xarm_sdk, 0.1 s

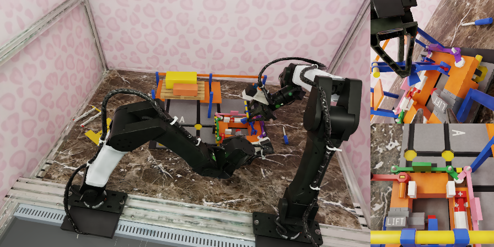R 355 -181 133, -6 70 -71, 99 11 1, 39. L 250 -167 113, 87 -39 -32, -48 -49 -73, 24. Camera -278 -32 746, 67 10 -74, 15 -99 0
right.set_servo_cartesian([354.6, -181.5, 133.1, 178.9, -44.6, 96.8])
right.set_gripper_position(342)
left.set_servo_cartesian([249.9, -167.3, 112.8, -113.5, -37.6, -99.3])
left.set_gripper_position(209)

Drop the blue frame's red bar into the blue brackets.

right.set_servo_cartesian([350.1, -165.1, 118.2, 179.9, -45.2, 96.4])
right.set_gripper_position(319)
left.set_servo_cartesian([249.9, -167.3, 112.8, -113.5, -37.5, -99.2])
left.set_gripper_position(207)
